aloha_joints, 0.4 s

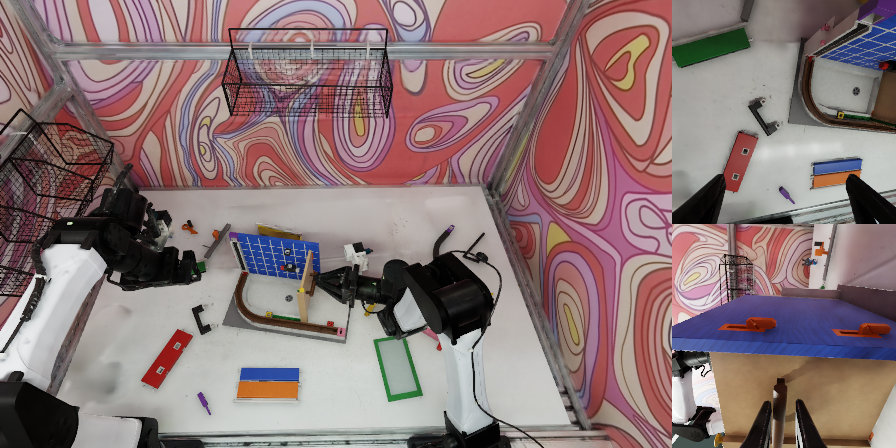R joints 21 123 40 83 -58 87, 341 -25 107, 21 98 1, 5 0 -100, 15. L joints -2 81 80 -73 10 -3, 288 262 210, 26 -19 -95, -1 -98 19, 86. Camera -120 -59 872, 64 -1 -77, -1 -100 0
[-0.033, 1.412, 1.395, -1.280, 0.176, -0.061, 1.00, 0.371, 2.155, 0.697, 1.445, -1.008, 1.526, 0.17]

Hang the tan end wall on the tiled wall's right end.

[-0.033, 1.412, 1.395, -1.280, 0.176, -0.061, 1.00, 0.329, 2.135, 0.656, 1.451, -1.059, 1.547, 0.26]
